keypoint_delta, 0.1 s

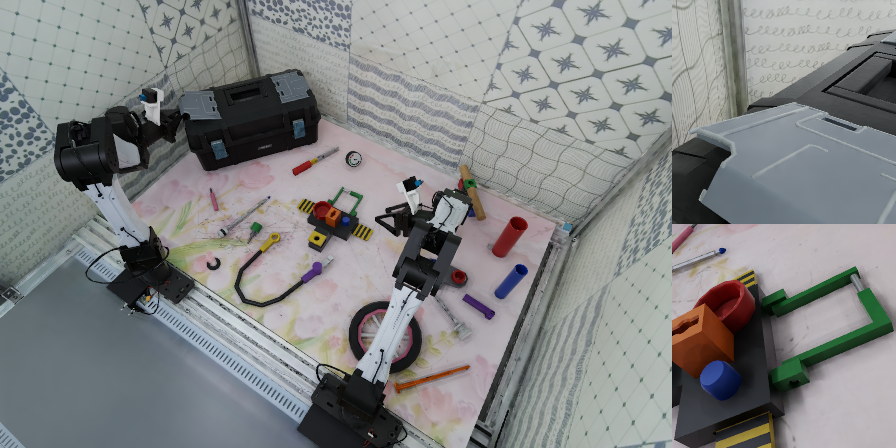R 134 900 614, -85 35 40, 53 46 71, 57. L -455 788 902, 56 9 82, 83 0 -56, 0. Camera 964, 0 84 55, 100 0 0

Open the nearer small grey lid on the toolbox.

R500500500498498497502502503 L514463503503498499503498499
